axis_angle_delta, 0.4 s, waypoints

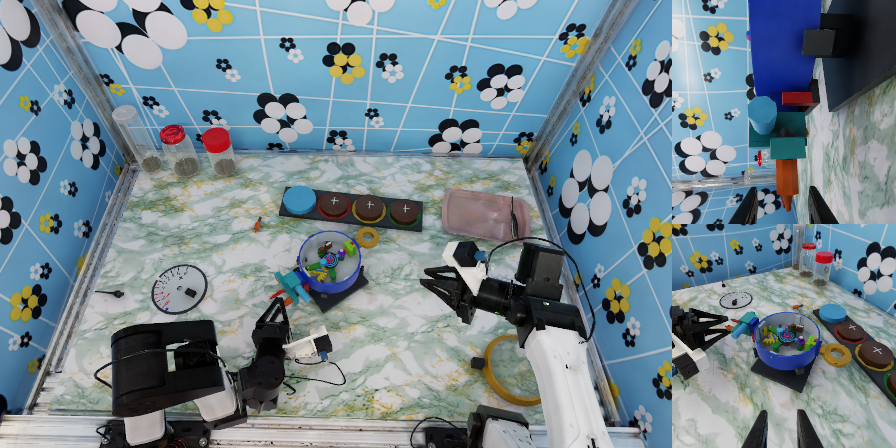R 250 -198 214, 44 83 -33, 88 -47 0, 19. L 239 86 86, 99 -7 -10, -11 -3 -99, 32. Camera -93 -31 884, 56 1 -83, 2 -100 1

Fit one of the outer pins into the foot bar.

right position: 0.0 0.0 0.0; gripper: 1.8
left position: 0.0 -0.4 -0.1; rotation: 0.14 0.03 -0.99 1.6; gripper: 3.4
